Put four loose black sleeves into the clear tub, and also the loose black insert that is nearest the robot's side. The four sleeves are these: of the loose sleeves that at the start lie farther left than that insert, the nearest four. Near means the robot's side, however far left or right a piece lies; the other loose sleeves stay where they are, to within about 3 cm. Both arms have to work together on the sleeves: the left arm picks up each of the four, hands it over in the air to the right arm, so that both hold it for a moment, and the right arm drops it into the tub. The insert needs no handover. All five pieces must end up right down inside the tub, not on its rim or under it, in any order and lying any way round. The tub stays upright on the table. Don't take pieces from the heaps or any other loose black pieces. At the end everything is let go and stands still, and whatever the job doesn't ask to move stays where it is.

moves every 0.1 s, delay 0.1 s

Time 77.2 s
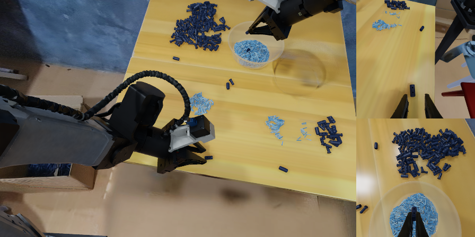C564 R545620372442577527543501590007 L511633293583555493499488401024

R508507496 L499501502503497501500
R508507496 L499501502503497500500
R508507496 L499501502502497500500
R508506496 L498501503502497500500
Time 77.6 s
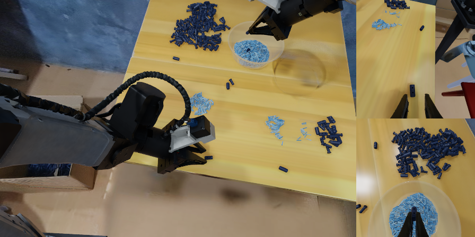C564 R545620372442577527543501590007 L512633292583555493499488401024

R508506496 L499501503502497501500
R506506496 L499501502502497501500
R504506495 L498501503502497501500
R503505495 L498501503502497501500
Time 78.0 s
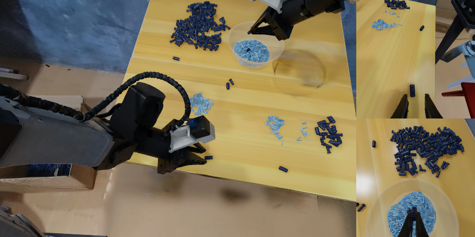C564 R546620373443577527543500590007 L512633292583555493499488401024

R503505495 L498501503502497501500
R503505495 L498501503502497501500
R503504495 L498501503502497501500
R503505495 L499501502502497500500
R503505495
